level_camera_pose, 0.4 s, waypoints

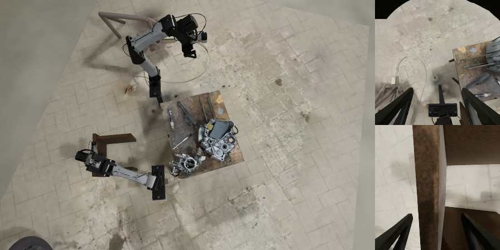R -678 1559 160, -27 94 22, 96 25 11, 88. L 42 1039 715, 49 87 2, 5 -1 -100, 92. Camera 1798, 0 97 25, 100 0 0
R330890290473594522596525511088 L510760429549587502505499400092

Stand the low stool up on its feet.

R330892291474594522596525510083
